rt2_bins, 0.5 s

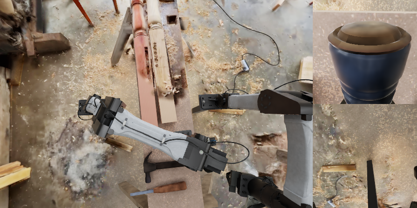R -315 -281 681, -1 0 -100, 21 98 0, 91. L -182 -75 635, -1 -1 -100, -100 -8 1, 33. Camera -109 23 1257, 15 -1 -99, -4 -100 0

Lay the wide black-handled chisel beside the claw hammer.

0 129 128 128 128 128 128 0 128 127 117 128 128 128 255
